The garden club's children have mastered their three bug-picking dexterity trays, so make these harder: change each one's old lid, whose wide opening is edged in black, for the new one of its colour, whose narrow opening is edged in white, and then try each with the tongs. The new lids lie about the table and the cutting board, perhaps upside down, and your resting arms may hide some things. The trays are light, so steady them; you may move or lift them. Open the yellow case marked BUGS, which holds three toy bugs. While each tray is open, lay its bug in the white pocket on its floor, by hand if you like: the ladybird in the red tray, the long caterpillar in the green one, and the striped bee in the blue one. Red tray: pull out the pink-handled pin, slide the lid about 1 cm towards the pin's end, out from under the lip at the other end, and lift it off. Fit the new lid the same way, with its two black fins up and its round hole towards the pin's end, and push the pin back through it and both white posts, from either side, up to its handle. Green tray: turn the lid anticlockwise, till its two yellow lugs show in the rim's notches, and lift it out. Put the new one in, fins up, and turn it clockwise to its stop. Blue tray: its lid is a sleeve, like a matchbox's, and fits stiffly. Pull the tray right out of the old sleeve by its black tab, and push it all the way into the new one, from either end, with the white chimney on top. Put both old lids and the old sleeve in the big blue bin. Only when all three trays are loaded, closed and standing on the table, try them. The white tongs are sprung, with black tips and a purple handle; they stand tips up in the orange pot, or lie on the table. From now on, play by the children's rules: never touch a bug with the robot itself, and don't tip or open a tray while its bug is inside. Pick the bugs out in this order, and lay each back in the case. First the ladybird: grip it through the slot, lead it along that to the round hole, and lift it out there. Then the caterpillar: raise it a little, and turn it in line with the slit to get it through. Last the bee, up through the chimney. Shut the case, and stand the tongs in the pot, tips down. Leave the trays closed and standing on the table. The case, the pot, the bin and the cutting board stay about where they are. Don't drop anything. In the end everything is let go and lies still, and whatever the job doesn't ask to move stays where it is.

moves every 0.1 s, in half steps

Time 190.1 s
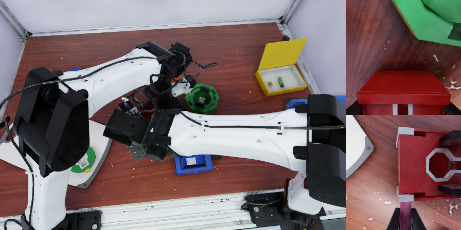C564 R478642298476590536582499557013 L492649326502600504557502418084

R512550459479488488490 L513506467492488503490
R512550457481488488490 L513506467492488503490
R500500500500500500504 L513506467492488503490
L513506467490488503490
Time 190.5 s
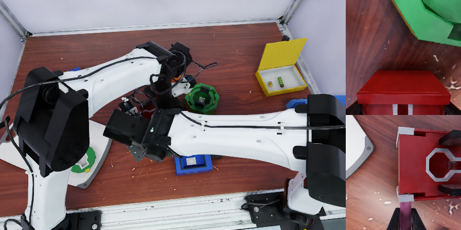C564 R478642298476590536582499557013 L492649326502600504557502418084

L513506467490488503490
R500502498500500500490 L513506467492488503490
R501510488496496498490 L513506467492488503490
R502518480492494495504 L513506467492488503490
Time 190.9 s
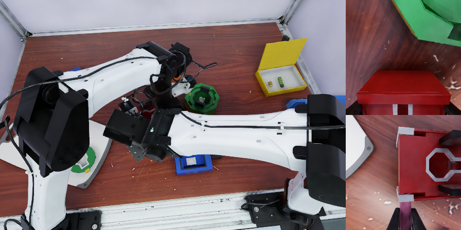C564 R478642298476590536582499557013 L492649326502600504557502418084

R502518480492494495500 L513508467490488503490
R504524476490494495490 L513508465490488503490
R505530472489492493490 L513506467492488503490
R507534469487492493504 L513506467492488503490
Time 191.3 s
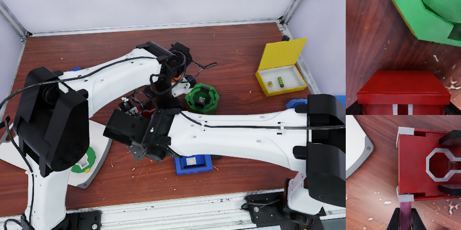C564 R478642298476590536582499557013 L492649326502600504557502418084

R507538467485490490500 L513506467492488503490
R510544463483490490490 L513506467490488503490
R512548459481488490490 L513508467490488503490
R512550457481488488504 L511506467492488503490
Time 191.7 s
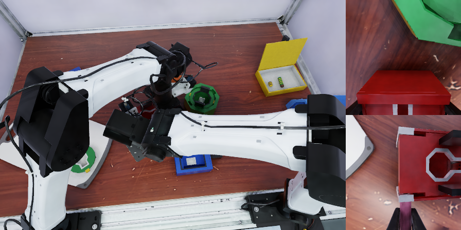C564 R478642298476590536582499557013 L492649326502600504557502418084

R512550457481488488500 L513506467492488503490
R512548459481488490500 L513506467492488503490
R512548459481488490490 L511506467492488503490
R512548459481488490490 L513506467492488503490
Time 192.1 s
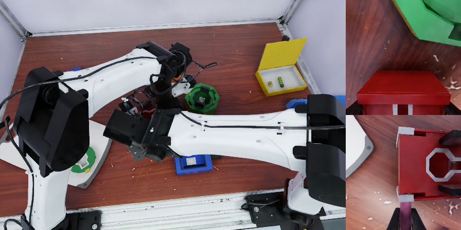C564 R478642298476590536582499557013 L492649326501600503557502418084

R512548459481490490504 L511508467492490503490
R512548459481490490500 L513506467492490503490
R512548459481490490490 L513506467492490503490
R512548459481490490490 L513506467492490503490
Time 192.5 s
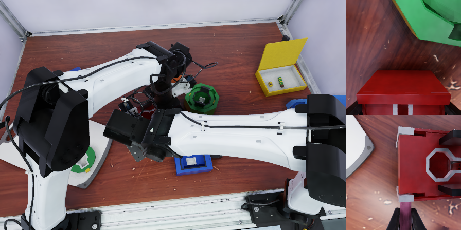C564 R478642298476590536582499557013 L492649326501600503557502418083

R512548459481490490504 L513506467492490503490
R512548459481490490500 L513506467492490503490
R512548459481490490490 L511506467492490503490
R512548459481490490490 L513506469492490503490
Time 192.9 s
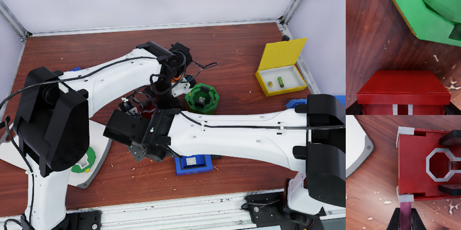C564 R478642298476590536582499557013 L492649326501600503557502418083

R512548459481490490504 L513506469492490503490
R500500500500500500500 L513506467492490503490
R500500500500500500490 L513506467492490503490
L513506469492490503490
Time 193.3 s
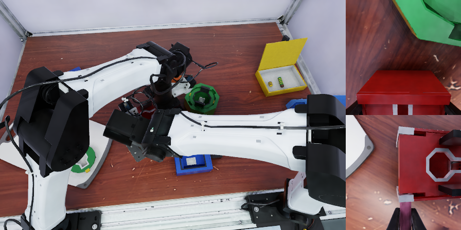C564 R478642298476590536582499558013 L492649326501600504557502418083

R500502498500500500504 L513506467492490503490
R503510492496498498500 L513506467492490503490
R503518486492496495490 L513506469492490503490
R504524480490494495490 L513506469492490503490
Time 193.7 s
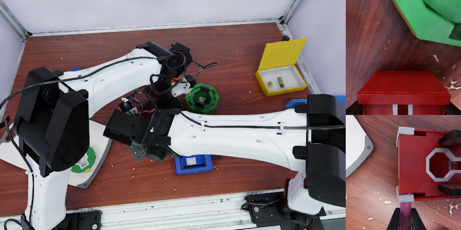C564 R478642298476590536582499558013 L492649326501600504557502418083

R504528476489494493504 L513506469492490503490
R505532472487492493500 L513506467492490501490
R507534471487492493490 L513506469492490503490
R507538469485492492490 L513506469492490503490
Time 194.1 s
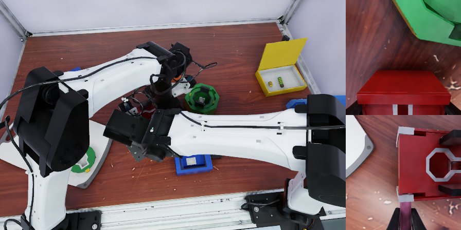C564 R478642298476590535582499558013 L492649326501600504557502418083

R509542465483490490504 L513506467492490503490
R510548461481490490500 L513506469492490503490
R510548461481490490490 L513506467492490501490
R510548461481490490490 L513506469492490503490
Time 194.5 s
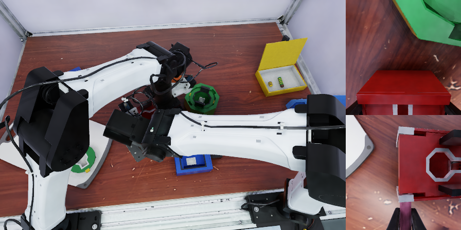C564 R478642298476590535582499558013 L492649326501600504557502418083

R510548461481490490504 L513506467492490503490
R510548461481490490500 L513506467492490501490
R510548461481490490490 L513506469492490501490
R510548461481490490490 L513506469492490503490
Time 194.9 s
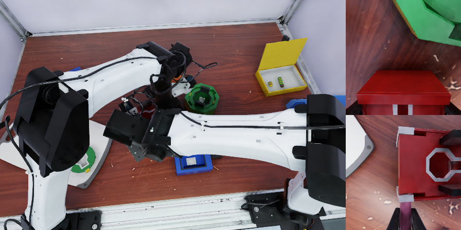C564 R478642298476590535582499558013 L492649326501600504557502418083

R510548461481490490504 L513506469492490501490
R510548461481490490500 L513506469492490501490
R510548461481490490500 L513506467492490503490
R510548461481490490490 L513506467492490503490
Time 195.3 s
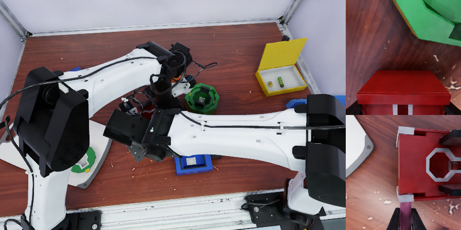C564 R478642298476590535582499558013 L492649326501600504557502418083

R510548461481490490490 L513506469492490503490
R510548461481490490504 L513506469492490501490
R510548461481490490500 L513506467492490501490
R510548461481490490500 L513506467492490501490
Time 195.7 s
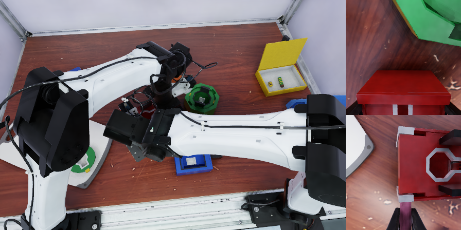C564 R478642298476590535582499558013 L492649326501600504558502418083

R500500500500500500490 L513506467492490501490
L513506469492490501490
R500502498500500500504 L513506469492490503490
L513506469492490501490
